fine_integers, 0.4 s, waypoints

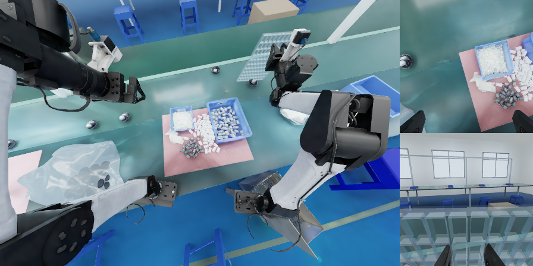R 616 -241 266, 97 15 20, 15 -99 -1, 36. L 275 273 307, 44 -1 -90, 1 -100 1, 95. Camera 64 8 572, 38 9 -92, 12 -99 -5
61615,-24063,26551,-19090,-1364,-23337,3619,27532,27261,30716,30497,197,7030,9460

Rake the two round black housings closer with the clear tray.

58768,-24491,26528,-19707,-1450,-22940,0,27528,27258,30722,30495,196,7032,9460
